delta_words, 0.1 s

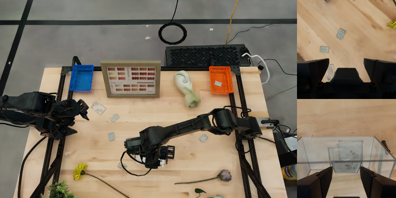R 9 997 160, 3 99 -16, 99 -4 -12, 43. L -301 880 269, 36 93 -2, -69 25 -68, 67. Camera 1047, -1 91 40, 100 1 0

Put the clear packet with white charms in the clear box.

R right 0 close 43 L right 0 open 1
